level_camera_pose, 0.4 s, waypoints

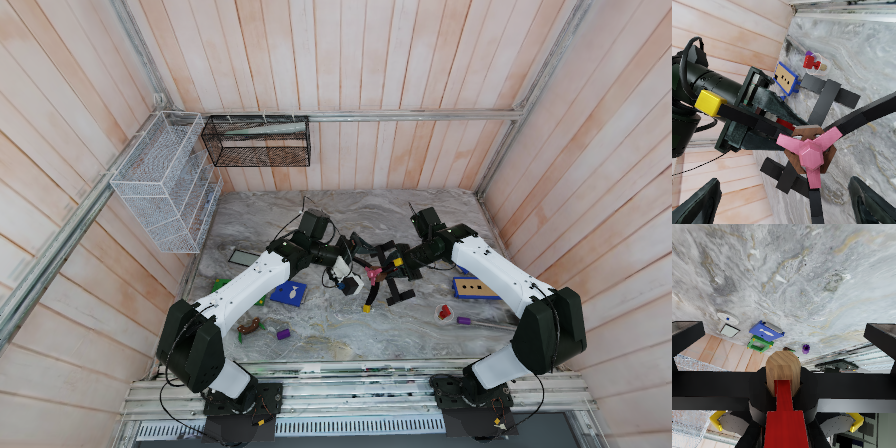R 135 709 396, -69 72 0, 30 28 -91, 24. L 73 645 386, 89 46 4, -42 84 -36, 92. Camera 880, 0 78 63, 100 0 0
R534677349431572500530528409024 L518661346589546504458584464092

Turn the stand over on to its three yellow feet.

R533674349429570501530532410008 L512664345585553501452576456092
